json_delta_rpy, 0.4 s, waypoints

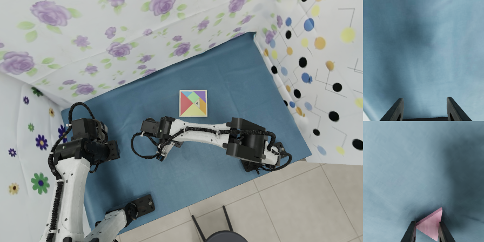R 222 27 16, -3 -6 -100, 76 64 -6, 27. L 246 286 102, -2 1 -100, -10 -99 -1, 52. Camera 141 25 807, 18 -7 -98, -36 -93 0

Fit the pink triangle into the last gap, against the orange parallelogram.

{"right": {"position": {"x": 18.9, "y": -8.2, "z": 39.3}, "rotation": {"roll": 2.4, "pitch": -1.9, "yaw": -18.8}, "grip": 0.24}, "left": {"position": {"x": 0.9, "y": -0.2, "z": -0.3}, "rotation": {"roll": 0.0, "pitch": 0.0, "yaw": -0.1}}}
